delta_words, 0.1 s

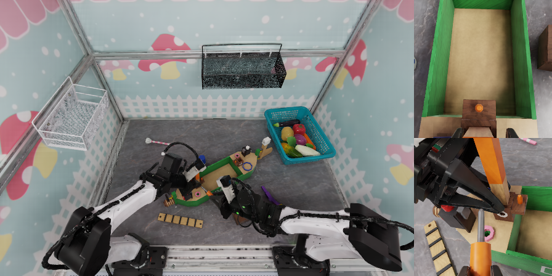R 24 743 305, -77 41 50, 62 28 73, 15. L -47 768 383, 61 72 34, 50 -1 -87, 30. Camera 886, 0 78 63, 100 0 0

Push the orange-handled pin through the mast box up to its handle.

R right 5 down 20 away 3 tipaway 2 cw 12 tipright 10 close 15 L left 13 up 21 near 4 tipaway 1 close 1
